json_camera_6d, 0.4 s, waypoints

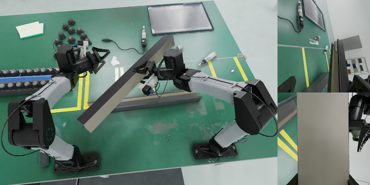R -6 -81 769, -91 0 41, -30 -67 -68, 57. L -159 -166 796, 74 -43 51, 39 -34 -85, 92. Camera 837, -2 -50 -87
{"right": {"position": [-0.006, -0.081, 0.769], "rotation": [-0.276, 0.747, -0.605, -0.304, -0.665, -0.682], "gripper": 0.057}, "left": {"position": [-0.159, -0.166, 0.796], "rotation": [-0.540, -0.837, 0.084, 0.393, -0.340, -0.854], "gripper": 0.092}}

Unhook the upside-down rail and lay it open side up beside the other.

{"right": {"position": [0.004, -0.069, 0.785], "rotation": [-0.074, 0.817, -0.571, -0.192, -0.574, -0.796], "gripper": 0.017}, "left": {"position": [-0.107, -0.118, 0.796], "rotation": [-0.401, -0.850, 0.343, 0.172, -0.437, -0.883], "gripper": 0.092}}
